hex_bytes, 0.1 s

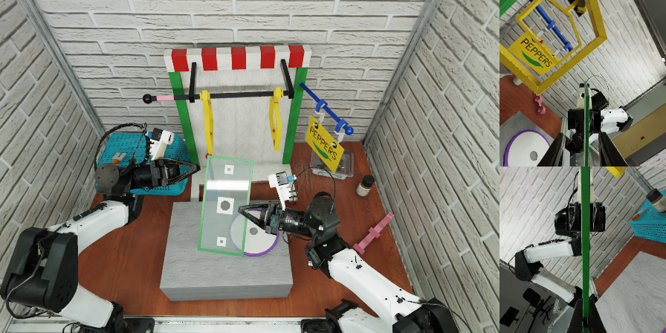R -9 601 342, -97 -6 22, 9 78 62, 4. L -140 549 433, 98 -17 8, -8 -79 -61, 30. Camera 903, 1 78 62, 100 -1 0

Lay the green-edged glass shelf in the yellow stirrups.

800800800800800800FFF7FE7FB7DB800800800A70
